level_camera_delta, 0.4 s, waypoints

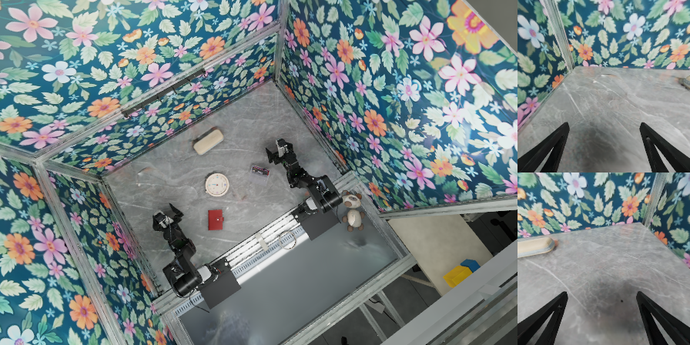R 85 1300 427, -46 39 80, 88 10 46, 95. L -480 1288 83, -61 26 75, 78 3 63, 95. Camera 1388, 0 98 21, 100 0 0

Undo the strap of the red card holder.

R480490470498489496491 L515500490495507488487
